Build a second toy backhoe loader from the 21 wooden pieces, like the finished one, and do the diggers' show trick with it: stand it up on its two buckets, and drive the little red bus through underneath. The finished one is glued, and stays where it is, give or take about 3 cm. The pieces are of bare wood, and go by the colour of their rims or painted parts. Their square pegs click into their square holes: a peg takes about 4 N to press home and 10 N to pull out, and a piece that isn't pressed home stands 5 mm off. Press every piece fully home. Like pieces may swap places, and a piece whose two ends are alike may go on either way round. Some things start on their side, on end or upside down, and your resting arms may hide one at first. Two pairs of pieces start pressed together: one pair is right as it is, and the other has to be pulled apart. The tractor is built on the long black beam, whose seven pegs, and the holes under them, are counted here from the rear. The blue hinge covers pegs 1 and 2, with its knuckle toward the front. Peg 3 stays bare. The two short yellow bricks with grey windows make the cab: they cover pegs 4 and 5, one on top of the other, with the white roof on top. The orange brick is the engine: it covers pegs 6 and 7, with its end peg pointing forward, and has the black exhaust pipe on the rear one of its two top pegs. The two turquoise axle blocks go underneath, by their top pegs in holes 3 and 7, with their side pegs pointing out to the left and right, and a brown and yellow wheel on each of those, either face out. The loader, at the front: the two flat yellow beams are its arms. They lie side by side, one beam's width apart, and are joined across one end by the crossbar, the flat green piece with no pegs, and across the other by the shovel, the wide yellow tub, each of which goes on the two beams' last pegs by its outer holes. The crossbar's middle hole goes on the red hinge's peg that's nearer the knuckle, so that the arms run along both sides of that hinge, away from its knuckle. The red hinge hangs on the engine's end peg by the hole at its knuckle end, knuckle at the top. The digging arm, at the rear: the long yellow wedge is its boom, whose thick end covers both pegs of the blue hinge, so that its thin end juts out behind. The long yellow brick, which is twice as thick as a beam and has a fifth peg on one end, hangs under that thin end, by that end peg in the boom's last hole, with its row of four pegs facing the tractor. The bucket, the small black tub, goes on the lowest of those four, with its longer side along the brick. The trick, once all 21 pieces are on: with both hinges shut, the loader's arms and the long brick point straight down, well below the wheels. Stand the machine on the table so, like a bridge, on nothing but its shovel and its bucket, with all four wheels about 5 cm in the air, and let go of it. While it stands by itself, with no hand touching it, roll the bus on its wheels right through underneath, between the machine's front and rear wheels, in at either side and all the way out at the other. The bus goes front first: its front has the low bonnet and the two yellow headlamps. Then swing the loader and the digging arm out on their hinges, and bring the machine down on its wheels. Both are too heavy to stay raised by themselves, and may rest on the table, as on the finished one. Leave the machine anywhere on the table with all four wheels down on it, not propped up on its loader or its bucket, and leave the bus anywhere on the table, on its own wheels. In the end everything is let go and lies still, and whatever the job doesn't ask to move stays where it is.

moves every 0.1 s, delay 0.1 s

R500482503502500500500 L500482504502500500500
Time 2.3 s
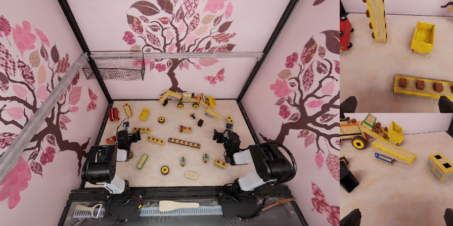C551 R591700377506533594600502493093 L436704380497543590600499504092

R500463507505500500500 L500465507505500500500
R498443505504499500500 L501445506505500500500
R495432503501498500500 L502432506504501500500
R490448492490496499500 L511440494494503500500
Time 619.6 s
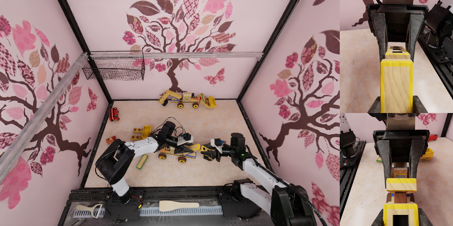C551 R546681333404520518518498598031 L535683336592535482481500402031

hold
hold
R499501500
hold
R499500501
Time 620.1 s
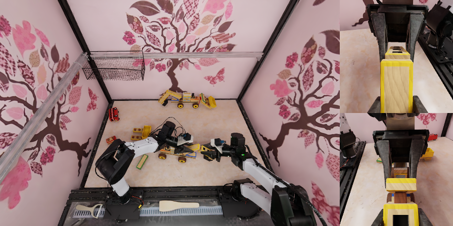C551 R546681333404520518518499598031 L535683336592535482481500402031

R498500501
R498500501
R498499502
R498499502
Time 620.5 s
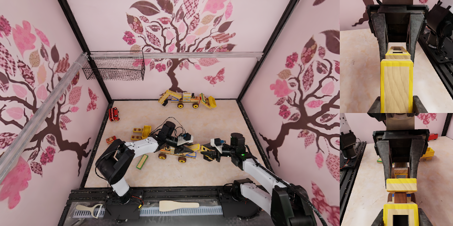C551 R546681332404520518518500598031 L535683336592535482481500402031

R497498502
R497498502
R498498502
R498498501
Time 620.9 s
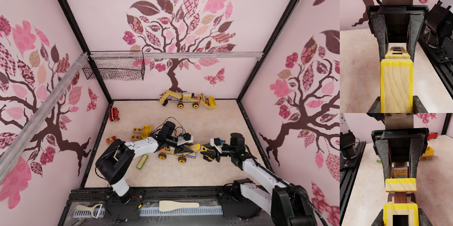C551 R545681333404521519519501598031 L535683336592535482481500402031

R498497501
R498497501
R499497500
hold
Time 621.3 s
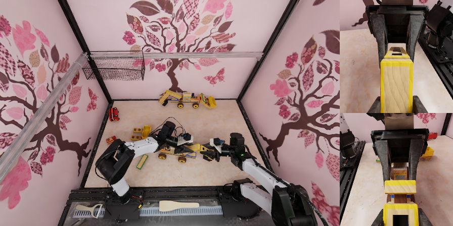C551 R545681333404521519519499598031 L535683335592535482481500402031

hold
hold
R496488502503500500490 L501501499
R492478504506499500490 L502501497500501500490
R492484502504499500490 L502503496
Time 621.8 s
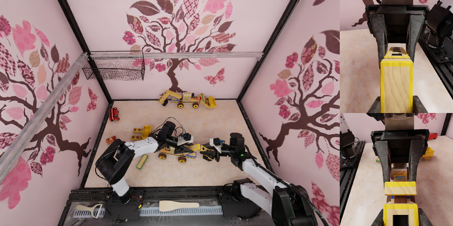C551 R545680333404521519519499598031 L535683335592535482480500402031

R494492501501498500490 L502504496499501501490
R495491500503497502490 L502506495
R495489500504497502490 L503507493498501502490
R494486500506496503490 L503509492498502503490
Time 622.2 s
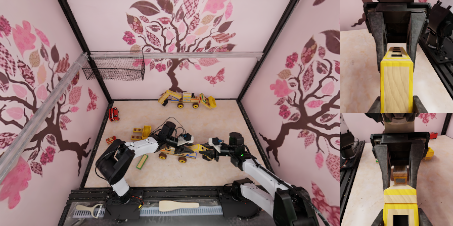C551 R544680333404522519519499598031 L536683335592535482480500402031

R494484499508495503490 L504511490497502503490
R493478501510495503490 L504511490497502503490
R493473503511494503490 L504510491498502503490
R493473503511494503490 L504510490497502503490
R493473503511495502490 L504511490497502503490
R493477502510495504490 L504510491498502503490
R494481500509495505490 L504510491498502503490
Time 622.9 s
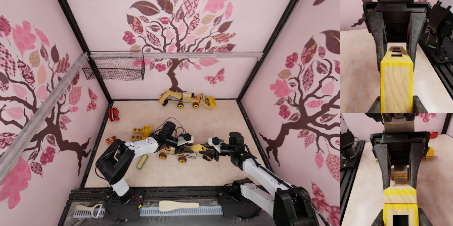C551 R544680333404523519519500598031 L536683335592535482480500402031

R494481500510495506490 L504510490497502503490
R494481500510495507490 L504510491498502503490
R494478501510495506490 L504510491498502503490
R493475502511495505490 L504510491498502503490
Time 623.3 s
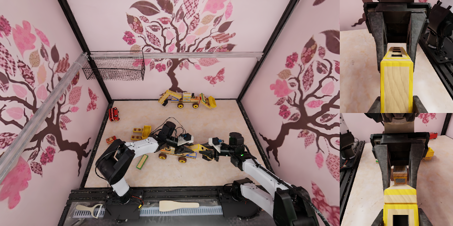C551 R543680333404522519519499598031 L536683335592535482480500402031

R493477501510494504490 L504510490498502503490
R494479501509495503490 L504510490498502503490
R495484501507496502490 L503506494499501502490
R497489501504497501490 L502503497499501501490
R498492501503498501490 L501501499500500500490
R499495502501499500490 L500499500
R499498502500500500490 L500498501500500500490
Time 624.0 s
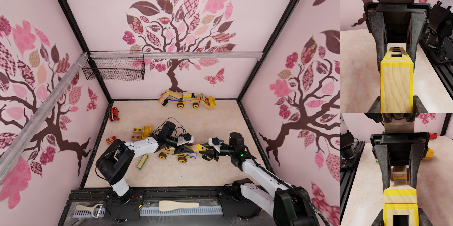C551 R543680333404522519519499598031 L536683335592535482480500402031

R501500501 L499499501
R503502501 L499500502
R505504500499500499490
R505504500
R504504499
R504504500 L499500502
R503504500
R503504500
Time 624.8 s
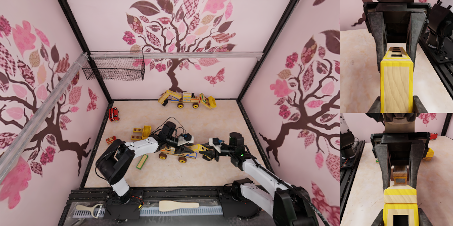C551 R544680333404522519519498598031 L536683335592536482480500402031

R503503500
R503503500
R503503500
R502503500
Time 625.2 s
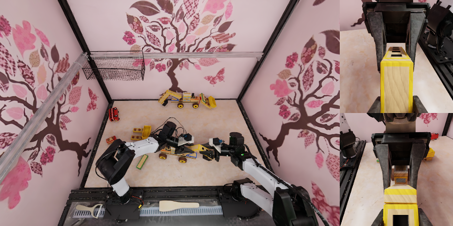C551 R544680333404522518518498598031 L536683335592536481480501402031

R501503501
R501503501
R501503501
R501503501
R501503500
R501503500
R501503500
R501503500
R501503500
R498500500499501500490
R495496500500501500490
R495497500500501500529
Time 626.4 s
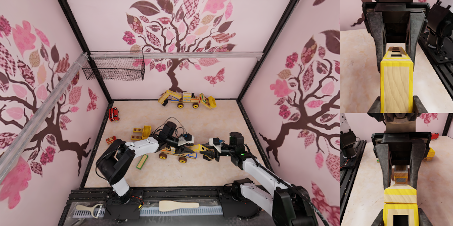C551 R544680333404522518518499598031 L536683335591536481480500402031

R496497500501501500529
R497497501501501500520
R497497501
R497497501
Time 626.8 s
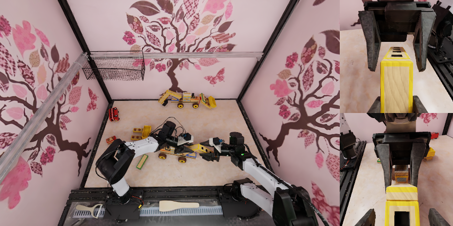C551 R544679333404522518518500598058 L535683335592535481480499402031

R496498501
R497498502
R498498502
R508497503503501500500
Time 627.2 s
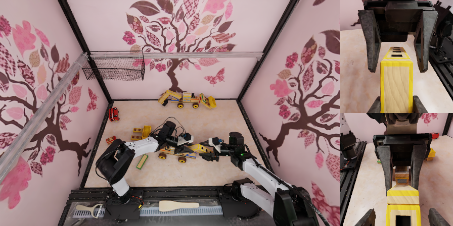C551 R543679333404522518519500598058 L535683335592535481480499402031

R516495502503500500500
R522495499
R523493494501497501500
R521494487499493499500
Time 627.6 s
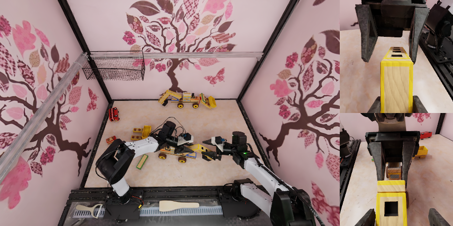C551 R550678335406523524523496597058 L535683335592535481480499402031

R521496483497492497500
R520495482497494501500
R519497478497496507500
R509496476497496509500 L506491501503500499490
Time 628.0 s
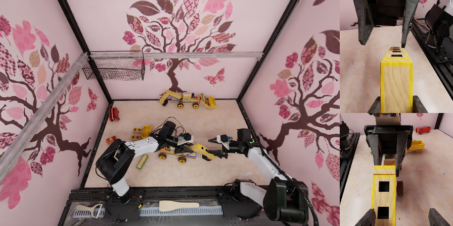C551 R558679335407529521521497598059 L535683335592535481480499402031

R502490482499496509500 L512483502506501498490
R497486488501496508500 L512482502506501498490
R497486493500498508500 L513483503506501501490
R498487495499499507500 L512484503506501503490
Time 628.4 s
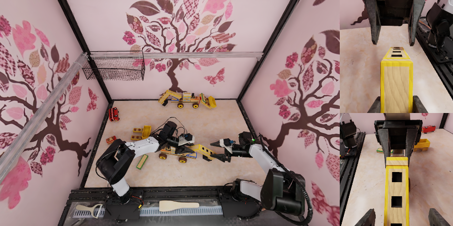C551 R559680331406527518518496598059 L537684335591538482480500402031

R498488497498500507500 L514485503506501505490
R498490498498500506500 L514485502507501506490
R499493499498501505500 L513489502507501508490
R500496499498501503500 L512492501506501510490
